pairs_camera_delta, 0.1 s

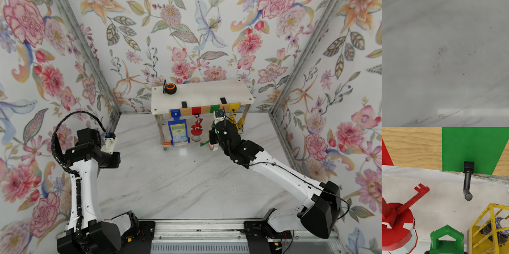R 115 1 759, -17 -41 90, 98 -18 10, 22. L -338 155 728, 2 28 96, 100 0 -1, 30. Camera 878, -1 -64 -77

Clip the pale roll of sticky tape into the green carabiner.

R: position x=+8 y=-11 z=-5 rotation rx=+0.5 ry=+0.4 rz=+3.8 grip=-22 | L: position x=+0 y=+0 z=+0 grip=+1
